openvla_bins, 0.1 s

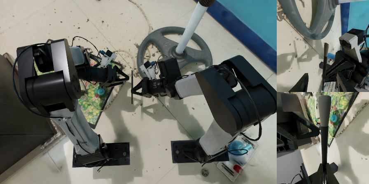R -18 -3 697, -85 16 50, 52 20 83, 7. L -62 -51 697, 86 13 50, 51 -26 -82, 51. Camera 846, 1 -27 -96

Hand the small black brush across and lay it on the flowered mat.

128 128 128 128 128 128 0 128 126 127 127 127 128 143
